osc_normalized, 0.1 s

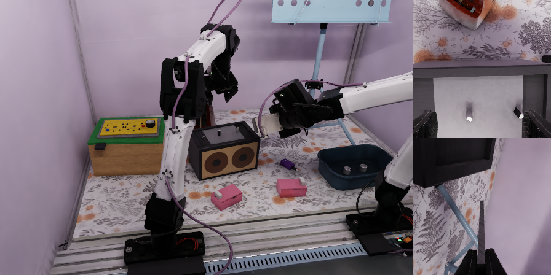R 293 -60 204, 86 13 -50, 46 23 86, 4. L 391 100 238, 33 -3 -94, 17 -98 9, 56. Camera -568 289 688, 84 -13 -52, -15 -99 1

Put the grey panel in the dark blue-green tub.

[-0.024, -0.091, -0.026, -0.005, 0.053, -0.011, 1.00, 0.002, 0.046, -0.012, -0.004, 0.011, 0.075, -0.20]
